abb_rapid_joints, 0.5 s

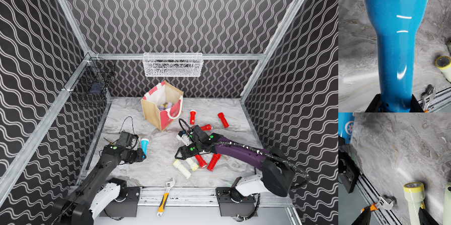R joints 45 83 52 -30 -28 24, 178 -12 124, -5 64 -77, 46 -67 -58, 60. L joints -14 53 35 -52 20 -19, 173 204 106, 23 -41 -88, -1 -91 42, 35. Camera -130 48 891, 63 0 -78, 1 -100 0
T_ROB_R: MoveAbsJ [45.5,82.7,51.6,-29.9,-28.3,24.1], vmax, fine, tool0;
T_ROB_R: g_MoveTo 60.5;
T_ROB_L: MoveAbsJ [-13.5,52.7,34.5,-51.5,20.3,-19.4], vmax, fine, tool0;
T_ROB_L: g_MoveTo 35.2;

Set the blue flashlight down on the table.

T_ROB_R: MoveAbsJ [57.3,84.2,55.6,-42.4,-8.1,21.7], vmax, fine, tool0;
T_ROB_R: g_MoveTo 60.8;
T_ROB_L: MoveAbsJ [-23.4,54.7,29.2,-52.1,-2.2,-23.6], vmax, fine, tool0;
T_ROB_L: g_MoveTo 0.0;
